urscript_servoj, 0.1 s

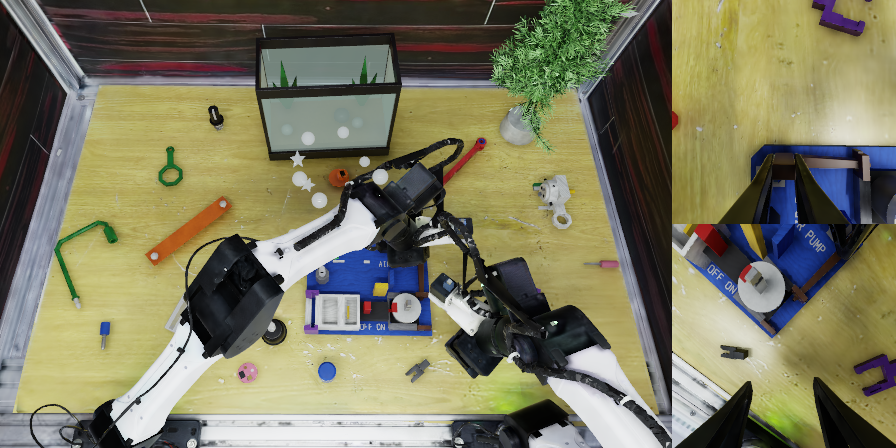R joints 19 55 34 -54 -7 -25, 160 -225 76, 19 19 -96, 70 -71 -1, 63. L joints -51 144 121 -43 18 36, 327 -174 30, 1 -49 -87, -100 1 -2, 19. Camera 4 -5 857, 42 -1 -91, 0 -100 1
servoj([0.3322, 0.9579, 0.5904, -0.9452, -0.1306, -0.4344]) # right
rq_move(76) # right
servoj([-0.8947, 2.5067, 2.1163, -0.7556, 0.3122, 0.6346]) # left
rq_move(201) # left

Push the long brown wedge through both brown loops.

servoj([-0.8926, 2.5101, 2.1223, -0.7671, 0.3074, 0.6378]) # left
rq_move(159) # left
